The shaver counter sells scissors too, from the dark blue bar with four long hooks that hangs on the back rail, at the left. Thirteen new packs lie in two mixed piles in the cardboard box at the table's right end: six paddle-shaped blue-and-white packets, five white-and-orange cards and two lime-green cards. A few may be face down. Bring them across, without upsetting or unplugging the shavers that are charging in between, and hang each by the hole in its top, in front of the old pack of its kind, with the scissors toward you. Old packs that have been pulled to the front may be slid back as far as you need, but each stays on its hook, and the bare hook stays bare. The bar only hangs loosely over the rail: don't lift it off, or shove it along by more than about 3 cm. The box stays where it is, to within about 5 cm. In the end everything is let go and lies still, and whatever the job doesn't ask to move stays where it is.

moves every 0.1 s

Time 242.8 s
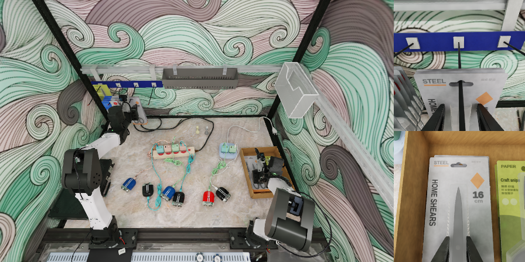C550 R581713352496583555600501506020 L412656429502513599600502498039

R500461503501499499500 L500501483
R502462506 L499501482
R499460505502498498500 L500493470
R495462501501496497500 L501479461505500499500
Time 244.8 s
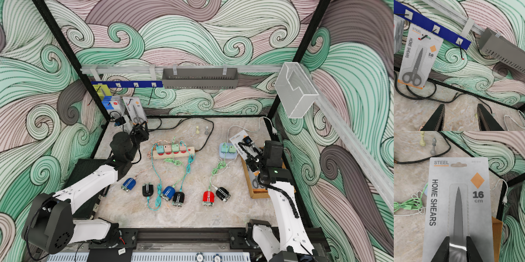C550 R565669358492564577584463540020 L437648387509507599589454495039

R478463518517487490500 L518496469499500481500
R476460519518487490500 L518495469498500479500
R479462517517489491500 L516497472498501483500
R475459518519488491500 L517496471498501481500
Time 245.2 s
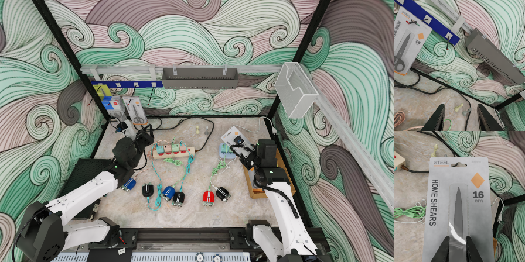C550 R556664361484557581573451548020 L446644378514504599577437492039

R473456520521488491500 L519497470497501479500
R478460518519490493500 L516500475497501483500
R475459519520489493500 L518500480497501482500
R472458520521488492500 L520501486496500480500
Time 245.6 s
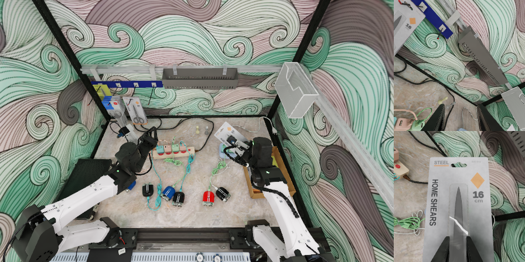C550 R550659363479549585564441550020 L453642372518503598566425490039

R475463518518490493500 L517502488497500484500
R471466519520490493500 L523501496497499482500
R468466521523489494500 L526497503498498479500
R471470518520491495500 L523493504499498482500
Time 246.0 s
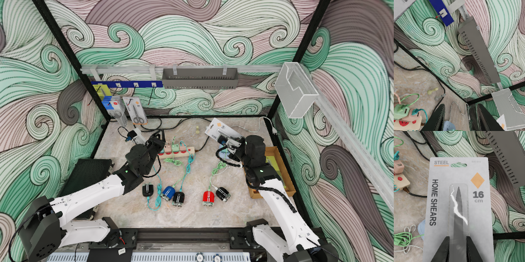C550 R538653367469537587552429548020 L463646371520506598552415494039

R469477519520491495500 L522490506501497481500
R466481519521491495500 L519487510501496481500
R469484517519492496500 L517487509502496483500
R467483518521492496500 L513489510501497487500
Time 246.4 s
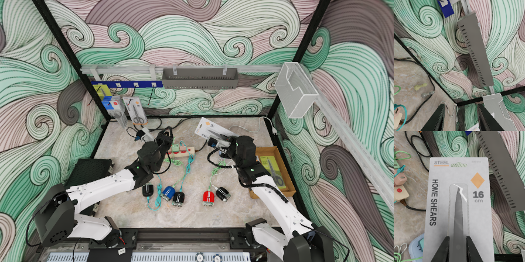C550 R528654371461529587542421545020 L471645375519504598539408497039

R465478519523493497500 L507489511502496489500
R467478518522493498500 L505488510502496491500
R464479518523493498500 L503491510502497494500
R464477518525494498500 L500492509501497496500
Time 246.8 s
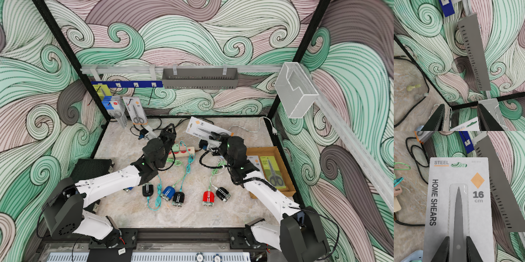C550 R517654375453518587535414537020 L473645379516503599534406498039

R464477516524494499500 L499492508501497497500
R463478515524495500500 L498492506501498498500
R464476515525496501500 L496494504
R465476515524497501500 L495495504
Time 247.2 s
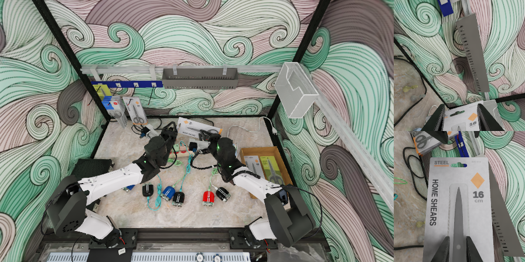C550 R504656379447507584529408526020 L474643380515502599532405497039

R476474512520498502500 L496496503
R480467511520499504500 L496496503
R482462510520500505500 L496497502
R480467510519499504500 L496496502
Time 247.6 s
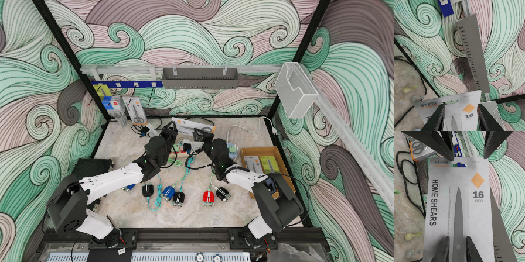C550 R498655382444498583527405516020 L474644381515503599532405498039

R482474508516499504500 L497496501
R487476507514500504500 L497495501
R488476506512500504500 L497496501
R488475506512500504500 L498497501
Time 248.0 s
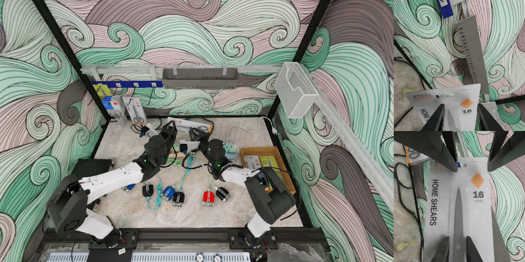C550 R493654383442492581527404509020 L474643382514502599532405497039

R489476506511500504500 L499498500
R489480506510501503500
R491482505509501503500
R493482505508501503500
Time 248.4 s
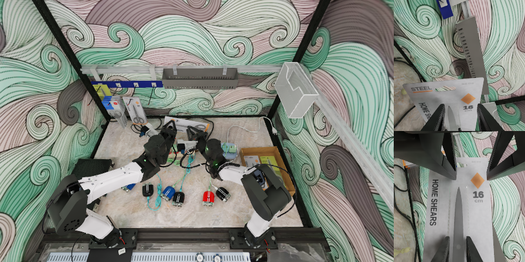C550 R491653384441489580526404506020 L473643382514502599532405497039

R496482505507501504500
R497482504507501504500
R498483504506501504500
R498484504506501503500
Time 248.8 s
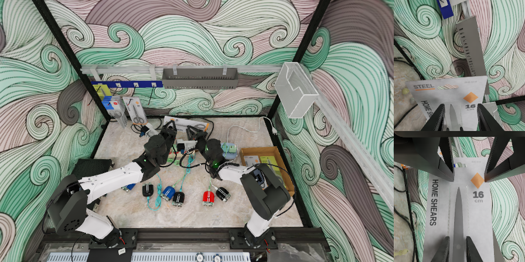C550 R490652384441487580527404504020 L473643382514502599532405498039

R498485504505501503500
R498487503505501503500
R499491501503501502500
R499496500
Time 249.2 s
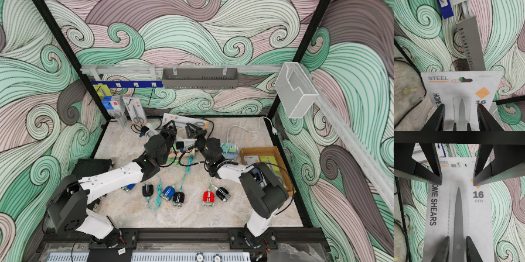C550 R490649385442482580529404500020 L473643382514502599532405498039

hold
hold
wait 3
L500499502501499499500
L500500505500498498500
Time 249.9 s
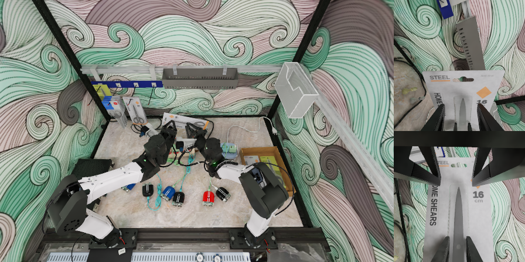C550 R490648385443482580529404499020 L473643382514502599532405498039

L501500506
L501502508
L501508509
L501512510
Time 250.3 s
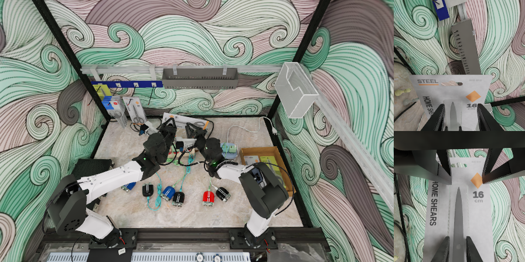C550 R490648385443482580529404499020 L473639383514500599529404496039

L501514511498498501500
L501513509
L502512507
L501511506
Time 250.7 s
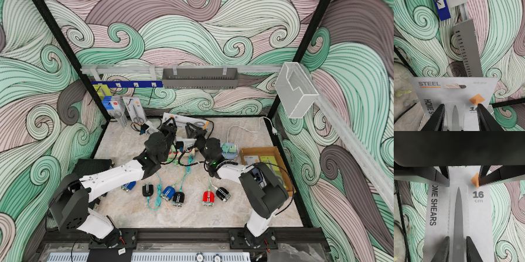C550 R490648385443482580529404499020 L474640384513500599529404497039

L501511505
L501511505
L501511505
L500509505
L499504503
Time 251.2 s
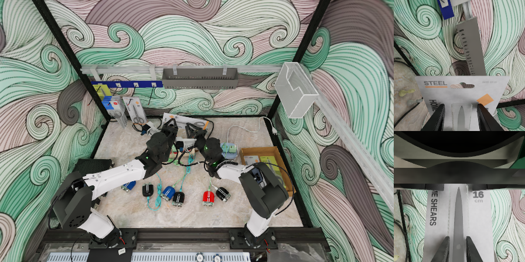C550 R490649385443482580529404500020 L474643385512502599530405498039

hold
hold
hold
hold
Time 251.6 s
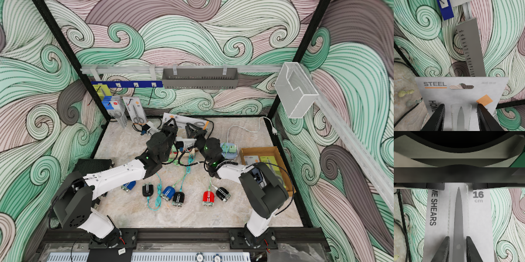C550 R490649386443482580529404500020 L474643385512502599530404498039

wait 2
L500501500500500501495
L500501500500500501495
L500501500500500501490
L500501500500500501490
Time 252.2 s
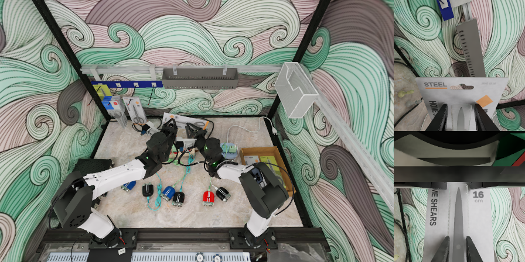C550 R490649386443482580529404500020 L474643385512501599529404498030

L500501500500500501490
L501501500500500501490
L501501500499500501490
L501501499499500501490
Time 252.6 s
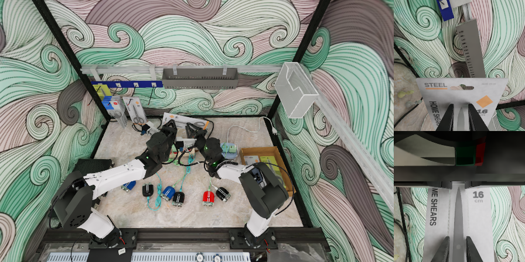C550 R490649386443482580529404500020 L474643385512501599529404498016

L501501499500500501491
L501501499499501501493
L501501499499501501494
L501501499499501501495
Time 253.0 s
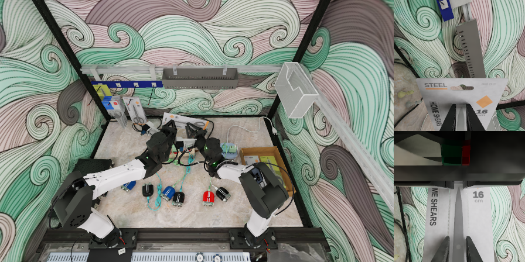C550 R490649386443482580529404500020 L474643385511501599529404498012

L501501499499501501495
L501501499499500501505
hold
hold
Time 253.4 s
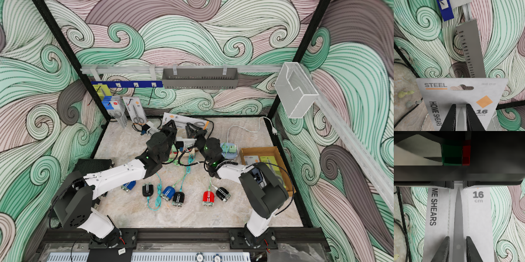C550 R490649386443482580529404500020 L474643385511502599530404498012

hold
hold
hold
R500500499501500500527
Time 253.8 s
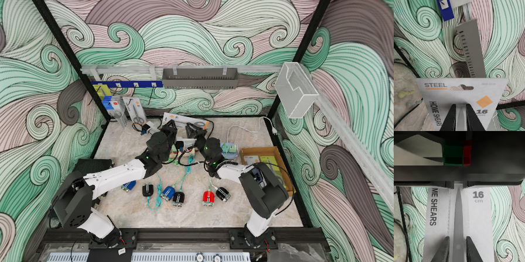C550 R490649386443482580529404500024 L474643385511502599530405499012

R501500499501500500527
R507502493500500500517 L497498504
R514507489 L496492508502500498500
R526509481495501499500 L491489513503501501500
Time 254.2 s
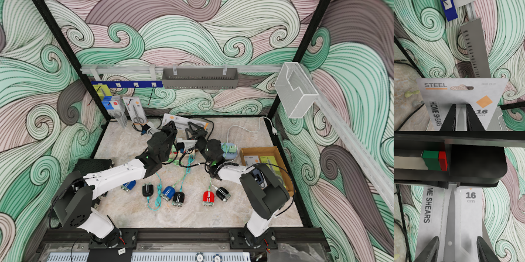C550 R491649383443482580529404499046 L473644386510505599533406501012

R536508478492502500500 L485485518503501504500
R531504484492503500500 L488486515503501504500
R535510489486505500500 L485487513503502509500
R537520492479506499500 L482486511503503514500
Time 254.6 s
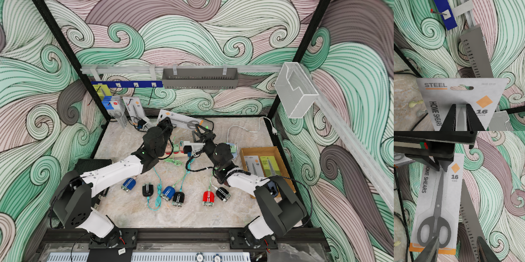C550 R501645377445483582531405501046 L467643391509506599541409502012

R532527494479505498500 L484487508503503511500
R534528495476506498500 L478482506504503514500
R536534495471507498500 L476476503505504517500
R544537493467510498500 L469474504505504521500
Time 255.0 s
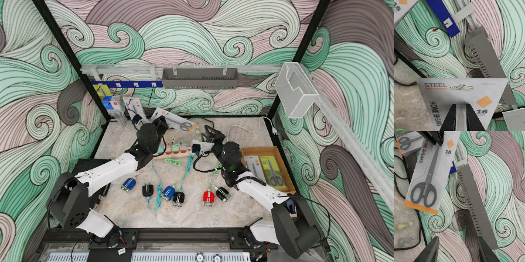C550 R512646375450496587531406514046 L459644394508509599557418503012

R547534491466511499500 L465475505505503523500
R546534490465512501500 L467478505504503525500
R545533491465513502500 L470480504503504526500
R544533488465514502500 L470479505503505526500
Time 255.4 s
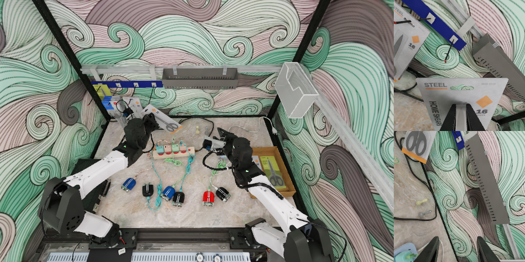C550 R525649372461518590535412533046 L446642396505513599577436504012

R544533486466515503500 L469476505504505526500
R544531485467516504500 L469475504504505526500
R545530484468517504500 L469475504504505526500
R545528483469518505500 L471481503504506526500
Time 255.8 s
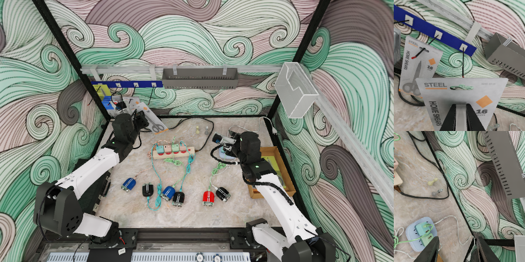C550 R538652370473539588544424547046 L434640399503517599591459504012

R544527481470518506500 L473486502504507526500
R543527480470519506500 L475498500504507526500
R542529480470519507500 L478507499504508526500
R539531481471519507500 L478517498504507523500
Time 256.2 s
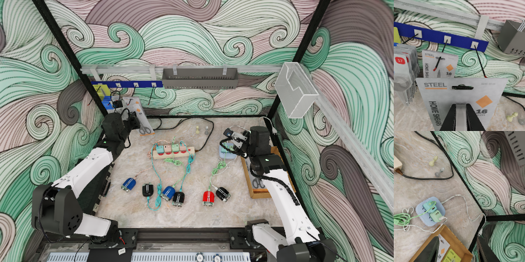C550 R551654368486556582557437553046 L424645400502521598599484501012

R537532480472518507500 L478522500505506519500
R526529481477514506500 L485510501507505513500
R526529481478515507500 L487505508508503508500
R527529481478517508500 L487504514509501505500
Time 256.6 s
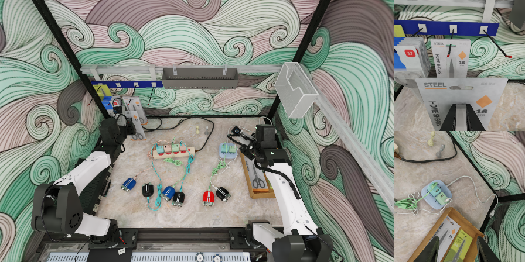C550 R560659365494569572568450554046 L417652400502522597600498499012

R533530481476520509500 L488505520508500503500
R534531481476521509500 L490505522506499501500
R533531479475521509500 L495496519506500500500
R532531477475521510500 L498485516508501499500
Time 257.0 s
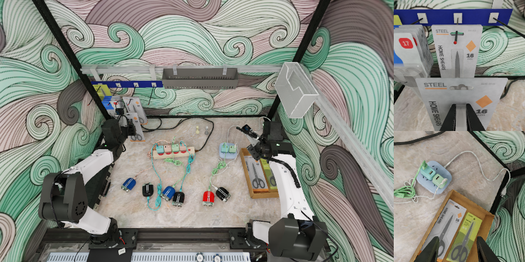C550 R570665363501581559581465547046 L414660404499525597600501500012

R532529477476522510500 L498477512510501499500
R531529476476522510500 L499477508510501499500
R529528476476522511500 L499481507509501499500
R529528475476522511500 L500483506508501499500
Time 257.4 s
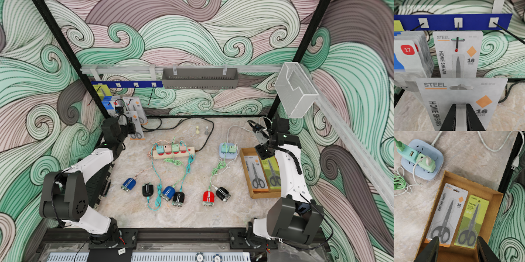C550 R581671361504590543592480534046 L414658406499523597600502500012

R519521477482516509500 L500484506508501498500
R515520477483515508500 L500484506508501498500
R513517478484514508500 L500485505507501498500
R515517480483514508500 L500487504506500499500
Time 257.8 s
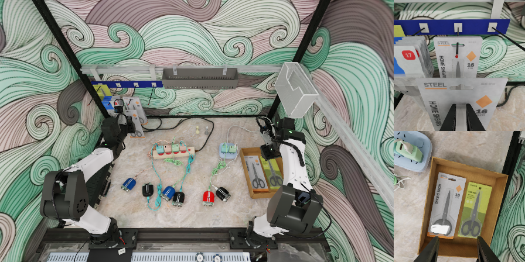C550 R586675359504594533596487524046 L413657407500520598600501500012

R511515481486511507500 L500490502504500499500
R507514480486509507500 L500495501
R505512480487509506500
R506512482488509506500
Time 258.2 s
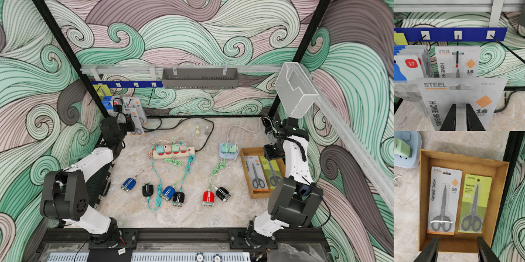C550 R591678358503597526599493515046 L414654407500516599600501499012

R506512482488508506500 L500502500
R506511482488508506500 L500502500
R505510483488508506500 L500502500
R504511482488508506500 L500502500
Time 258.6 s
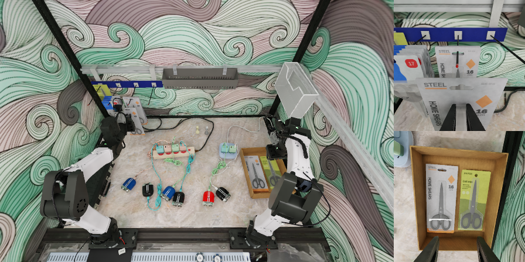C550 R594679357502598522599495510046 L414654407500516599600500499012

R501510482489506505500 L500502499
R500508483491505505500 L500502499
R498506484492503504500 L500502499
R498506485492503504500 L500502499
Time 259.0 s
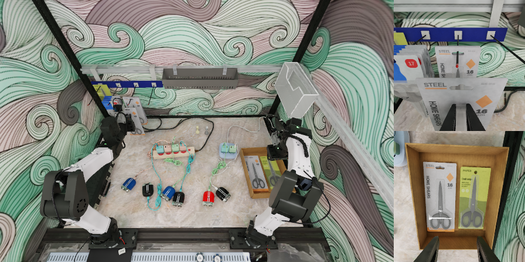C550 R595680357502598519600497508046 L414654407500516599600500499012

R498506485492503504500 L500502499
R497506485492503504500
R497505486493502503500
R497504489495501502500
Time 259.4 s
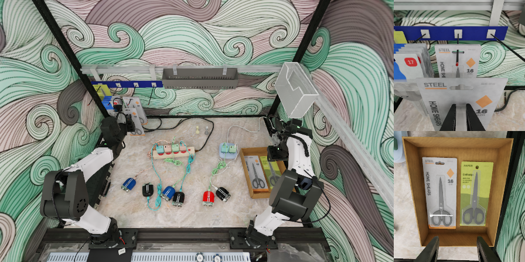C550 R594681355500599515600499506046 L414654407500517599600500499012

R498502493497501501500
R499501496
R500501498
hold
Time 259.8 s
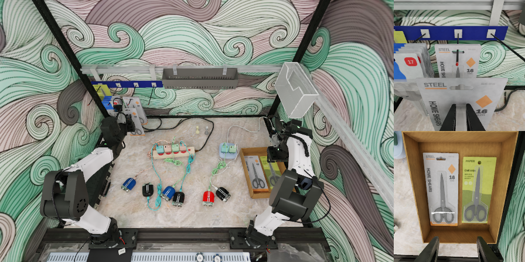C550 R594681353499599513600500505046 L414654407500517599600500499012

hold
hold
R503505501503500500495 L499499503
R505508501505500501495 L499498506
R509518502512501502500 L497497511
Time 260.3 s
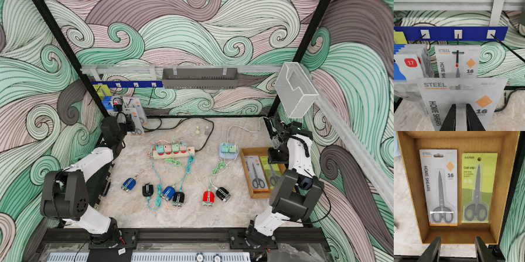C550 R595684352498599513600502503042 L414654408500517599600500499012

R512521507520501502500 L495496516501499500500
R515523511528500500500 L495499516
R517522519533498498500 L496502513
R520521525536496496500 L497503510
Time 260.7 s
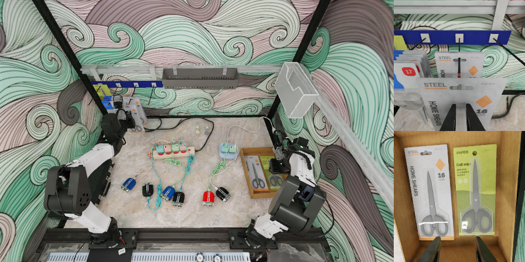C550 R599697348495596528600506497042 L413653412500516599600500500012

R522519529538495494500 L497502509
R521516530535494492500 L497502508
R518510530532493490500 L497502507
R516502530528493490500 L498502505
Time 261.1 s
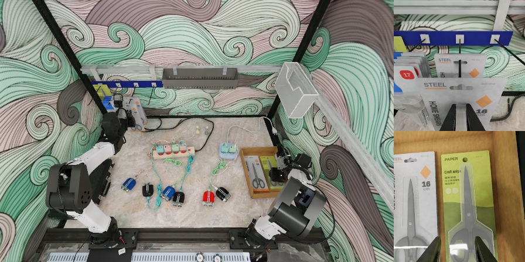C550 R603708350497586550600504498042 L413653414500516599600500500012

R512495526522494491500 L498502504
R509496521516495493500 L498502503
R505500517512495495500 L498503503
R503505512509496497500 L498503503
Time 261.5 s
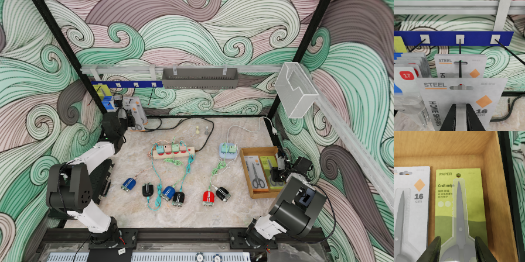C550 R606710354500580560600499500042 L412653414499516599600500500012

R501507508507496497500 L499502503
R501505508506496497500 L499501502
R501503508506496497500
R501503508506497498500
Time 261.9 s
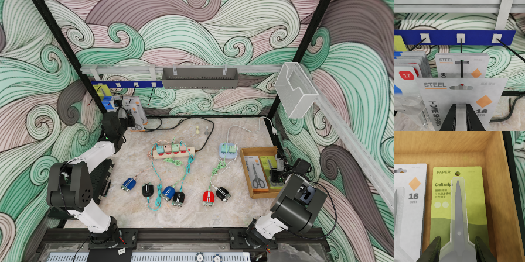C550 R606713355501579562600498501042 L412653415499516599600500501012

R500504506505497498500
R499502506504497499500
R499500506504497499500
R499498506504497498500
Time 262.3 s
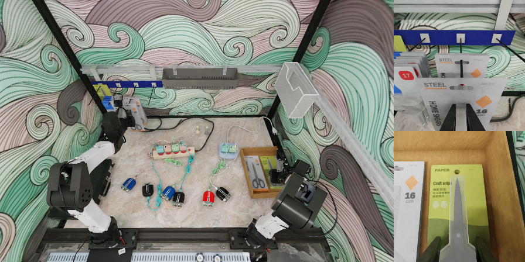C550 R606714355501579562600498501042 L412653415500516599600500500012

R499497506504497498500
R498497505504497499500
R498498505504497499500
R498498504503497499500
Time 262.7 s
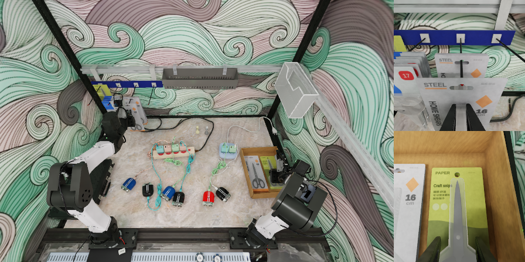C550 R606714355501577564600498502042 L412653415500516599600500500012

R498498503502498499500
R499499502
hold
hold
